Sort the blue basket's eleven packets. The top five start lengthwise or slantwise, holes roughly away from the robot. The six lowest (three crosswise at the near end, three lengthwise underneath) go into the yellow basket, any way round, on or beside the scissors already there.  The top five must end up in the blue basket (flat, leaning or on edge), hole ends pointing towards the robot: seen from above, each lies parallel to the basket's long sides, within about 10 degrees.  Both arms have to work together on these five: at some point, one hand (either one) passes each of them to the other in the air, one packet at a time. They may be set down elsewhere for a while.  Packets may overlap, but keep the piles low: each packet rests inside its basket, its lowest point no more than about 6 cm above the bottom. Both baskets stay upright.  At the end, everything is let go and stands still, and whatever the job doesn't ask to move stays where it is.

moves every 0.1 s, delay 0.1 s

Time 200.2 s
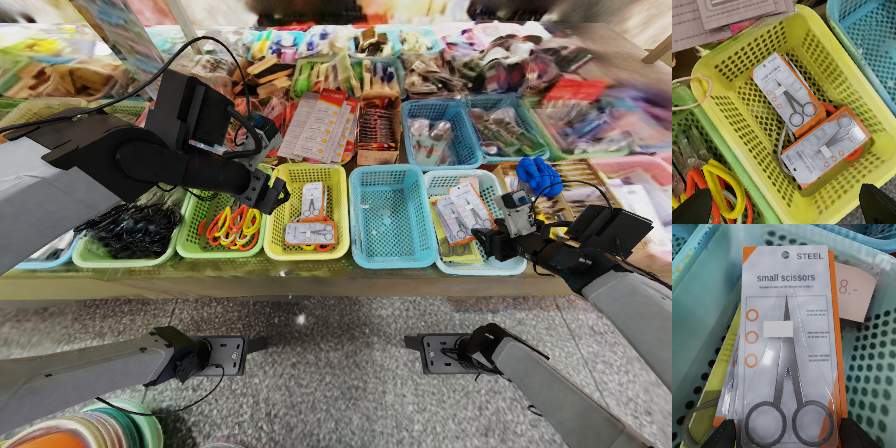C562 R594614307487567573593482533063 L465587316529584546584500446092

R499499499
hold
hold
hold
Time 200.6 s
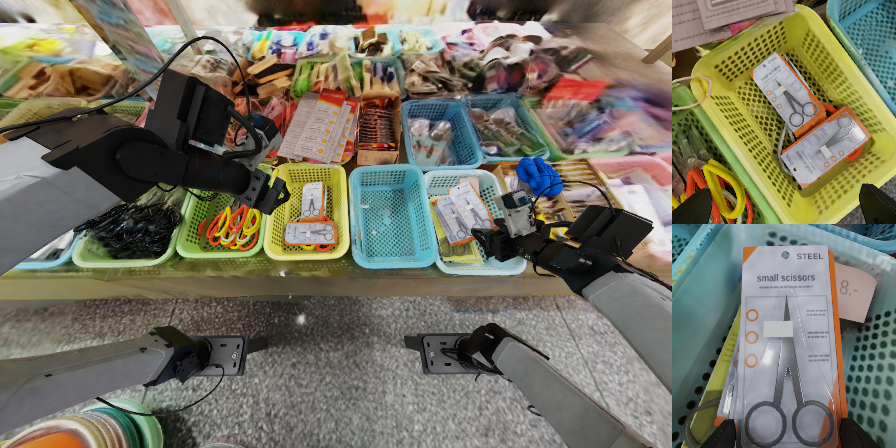C562 R594614306486567573593482533063 L465587316529584546584500446092

hold
hold
R497497501500496500500 L507503500500504500484
R493493502499493501500 L514505501500507500484
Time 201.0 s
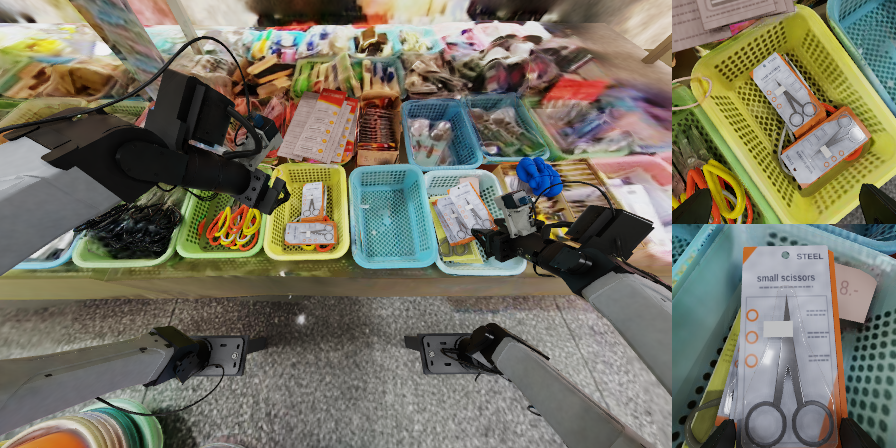C562 R594615306485567573592483534063 L465587316530584546584500446084

R489485506498487500500 L523509501500511500492
R489474512500483499500 L530510500501515499500
R487467518501479498500 L537511500501519498500
R483467518501475498500 L541513498501521498500
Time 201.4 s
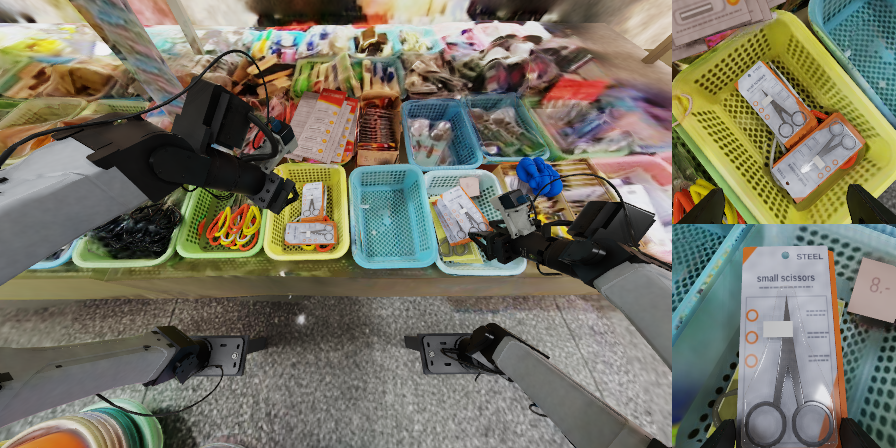C562 R590612304474572564588491546063 L474591318535583543577500437077

R487475517503480497500 L529509497500516499500
R486480517504480496500 L531507498501517499500
R481484515501478497500 L535504500502519497500
R484486515502481498500 L532501501502517497500
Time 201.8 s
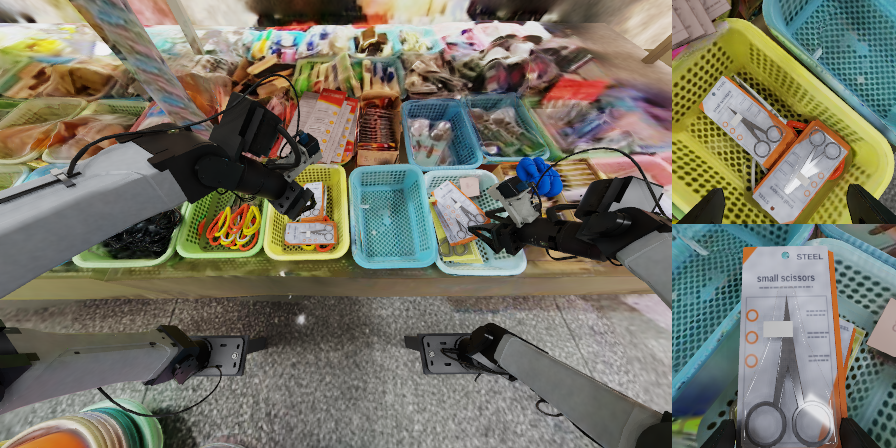C562 R584607306461574555577493564063 L484597317541584536566500425077

R484488517503481497500 L535499502503518496500
R479490516501479498500 L540496504504520495500
R482492515501482498500 L535494504504517495500
R482493516501481498500 L536498502503518496500
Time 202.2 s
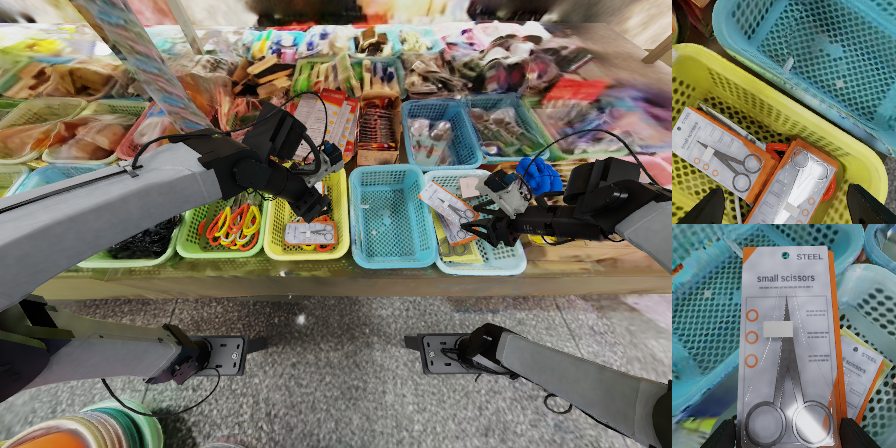C562 R578606309452575545563495577063 L494602318547584528553498415077

R479493515500479498500 L540497503503520495500
R483493515501482498500 L535494504504517495500
R483495516502481497500 L537497502503518495500
R480495516501479497500 L540497502503520495500
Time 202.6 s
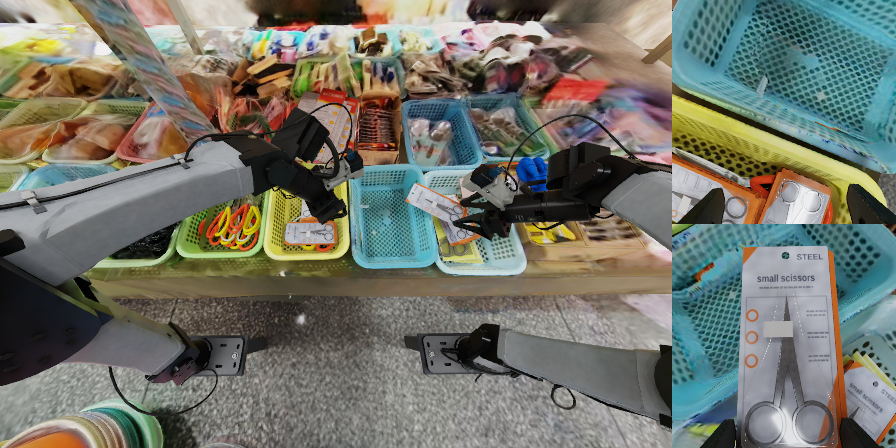C562 R573605311445577533549498587063 L503606318552583520539498408077

R482496515501482497500 L535495502503517495500
R483500514501481497500 L536498500502518495500
R484502513501481496500 L536497500502518495500
R486504513501482496500 L534496500502517495500
